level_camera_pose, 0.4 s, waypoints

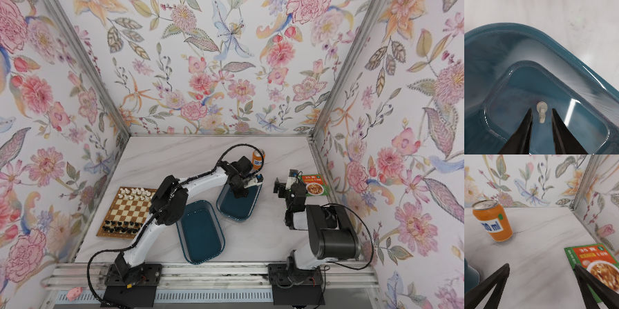R 267 793 490, 10 34 94, 100 -4 -9, 95. L 65 852 456, 35 93 9, 26 -1 -96, 29. Camera 882, 1 77 63, 100 -1 0
R567698372510534594600496491095 L516713364535593509526499404029

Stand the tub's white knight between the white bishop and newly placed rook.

R567698373510534594600497491095 L516713364535593509526499404021
